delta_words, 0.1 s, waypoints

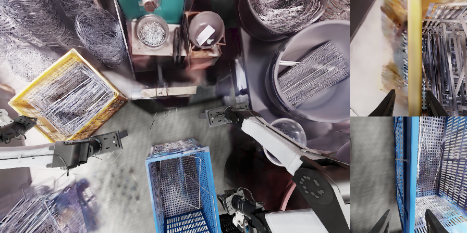R 300 573 -390, -23 94 -23, -95 -27 -16, 49. L -711 725 -26, -27 93 26, 72 1 69, 44. Camera 554, 10 99 1, 99 -10 0

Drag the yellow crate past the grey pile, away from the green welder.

R right 0 tipaway 0 open 1 L left 3 down 28 away 8 tipright 2 open 1
